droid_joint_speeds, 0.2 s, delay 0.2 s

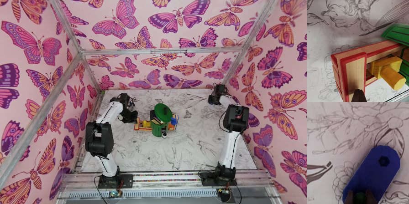R joints -12 138 110 -28 3 3, 579 -441 23, 53 -17 -83, -29 -96 1, 16. L joints -7 105 84 -65 23 -7, 341 193 106, 0 -40 -91, -2 -91 40, 0. Camera -105 73 888, 62 0 -78, -2 -100 -1

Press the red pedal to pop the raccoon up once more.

[0.01, -0.12, 0.10, -0.22, 0.02, 0.02, 0.85, 0.03, 0.02, -0.08, 0.07, -0.01, 0.03, 1.00]
